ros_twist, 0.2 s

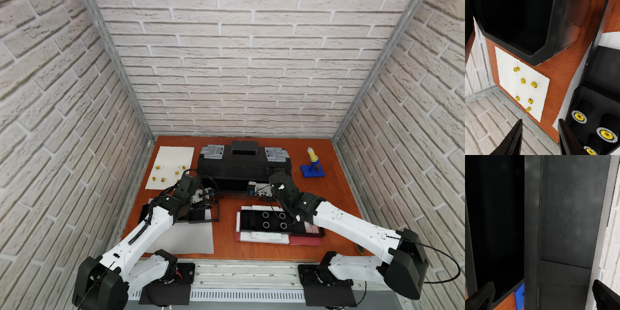R 314 -93 213, 84 17 -52, 52 3 85, 93. L 279 252 148, 65 14 -75, -74 -14 -66, 35. Camera -118 60 895, 63 0 -78, 1 -100 1

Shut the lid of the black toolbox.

right_twist: {linear: {x: -0.028, y: -0.009, z: -0.064}, angular: {x: -0.07, y: 0.11, z: 0.02}}
right_gripper: {position: 0.093}
left_twist: {linear: {x: 0.000, y: 0.030, z: 0.009}, angular: {x: 0.00, y: 0.00, z: 0.07}}
left_gripper: {position: 0.034}
